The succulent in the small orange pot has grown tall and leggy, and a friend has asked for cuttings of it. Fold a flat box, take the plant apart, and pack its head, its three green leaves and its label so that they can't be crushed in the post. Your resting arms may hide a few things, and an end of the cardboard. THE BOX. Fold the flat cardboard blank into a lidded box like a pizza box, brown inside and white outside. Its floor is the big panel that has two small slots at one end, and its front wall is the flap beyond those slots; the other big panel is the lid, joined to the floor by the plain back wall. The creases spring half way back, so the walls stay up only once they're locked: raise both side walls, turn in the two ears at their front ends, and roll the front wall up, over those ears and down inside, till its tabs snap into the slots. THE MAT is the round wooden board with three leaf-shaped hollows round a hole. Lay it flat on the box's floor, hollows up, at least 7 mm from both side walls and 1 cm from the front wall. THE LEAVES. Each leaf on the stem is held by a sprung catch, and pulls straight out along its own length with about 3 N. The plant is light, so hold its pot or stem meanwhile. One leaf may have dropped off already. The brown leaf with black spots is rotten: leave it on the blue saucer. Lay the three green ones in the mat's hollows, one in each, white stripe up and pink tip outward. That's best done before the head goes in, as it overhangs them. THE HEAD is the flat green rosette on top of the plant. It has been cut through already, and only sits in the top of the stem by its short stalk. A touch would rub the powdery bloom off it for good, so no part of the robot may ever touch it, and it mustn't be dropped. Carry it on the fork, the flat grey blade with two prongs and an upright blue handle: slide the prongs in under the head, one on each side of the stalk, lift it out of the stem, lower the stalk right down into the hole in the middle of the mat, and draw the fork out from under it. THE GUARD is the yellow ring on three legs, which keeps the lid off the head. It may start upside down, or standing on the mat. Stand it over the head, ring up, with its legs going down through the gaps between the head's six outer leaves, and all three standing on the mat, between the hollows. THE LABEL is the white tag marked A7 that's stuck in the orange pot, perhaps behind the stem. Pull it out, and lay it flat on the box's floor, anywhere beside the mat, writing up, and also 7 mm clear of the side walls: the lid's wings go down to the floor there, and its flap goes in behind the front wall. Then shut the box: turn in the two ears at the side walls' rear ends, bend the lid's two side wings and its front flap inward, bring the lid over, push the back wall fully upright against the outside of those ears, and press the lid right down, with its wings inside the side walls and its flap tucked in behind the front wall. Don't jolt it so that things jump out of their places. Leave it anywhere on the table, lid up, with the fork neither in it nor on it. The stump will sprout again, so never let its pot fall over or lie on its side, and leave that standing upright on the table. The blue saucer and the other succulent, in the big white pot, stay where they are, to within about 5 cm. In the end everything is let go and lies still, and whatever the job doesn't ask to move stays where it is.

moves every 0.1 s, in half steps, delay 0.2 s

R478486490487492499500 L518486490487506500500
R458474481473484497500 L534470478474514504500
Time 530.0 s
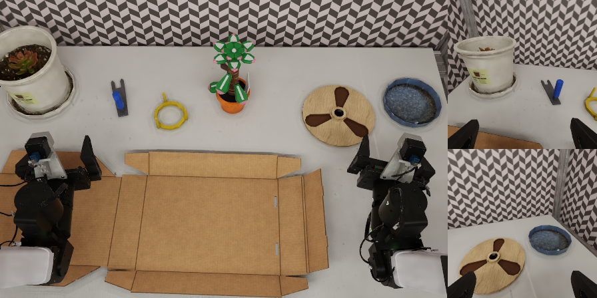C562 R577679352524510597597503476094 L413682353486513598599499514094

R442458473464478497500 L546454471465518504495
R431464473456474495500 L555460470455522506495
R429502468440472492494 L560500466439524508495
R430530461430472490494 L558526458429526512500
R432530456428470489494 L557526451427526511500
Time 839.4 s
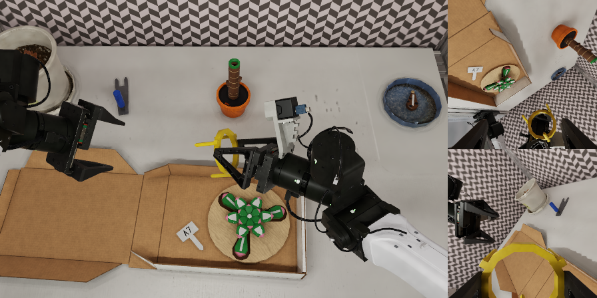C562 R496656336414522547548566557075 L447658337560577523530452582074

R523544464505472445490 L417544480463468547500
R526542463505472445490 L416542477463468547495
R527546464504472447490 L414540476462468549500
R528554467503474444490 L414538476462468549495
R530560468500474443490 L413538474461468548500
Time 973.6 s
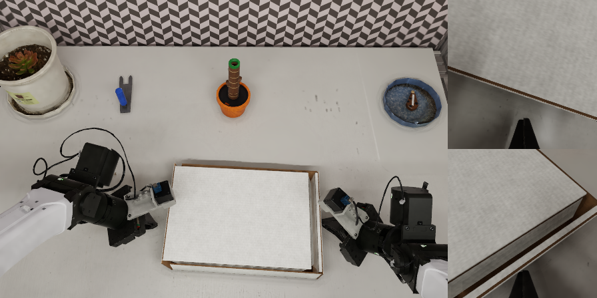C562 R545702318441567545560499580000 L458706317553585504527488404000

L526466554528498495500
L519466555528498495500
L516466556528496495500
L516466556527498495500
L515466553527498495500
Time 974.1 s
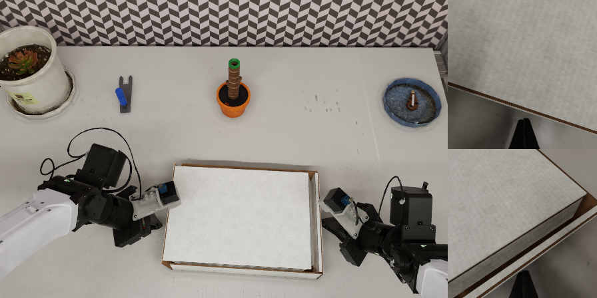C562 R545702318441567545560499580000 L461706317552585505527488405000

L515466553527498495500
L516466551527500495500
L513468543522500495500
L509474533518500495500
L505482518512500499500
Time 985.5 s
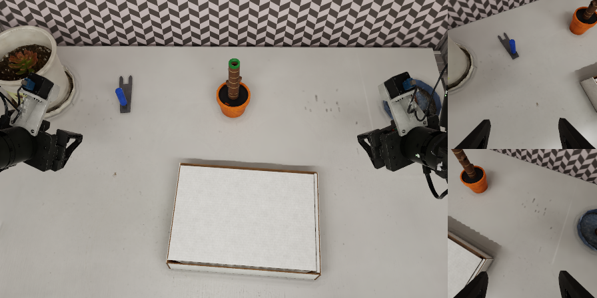C562 R565664350472571564591499541070 L420665349531572562590499457070

hold
hold
hold
hold
hold
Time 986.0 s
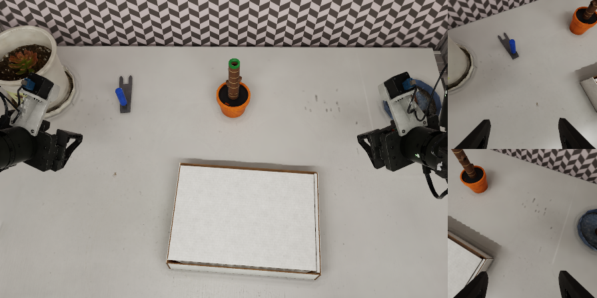C562 R565664350472571564591499541070 L420665349531572562590499457070

done
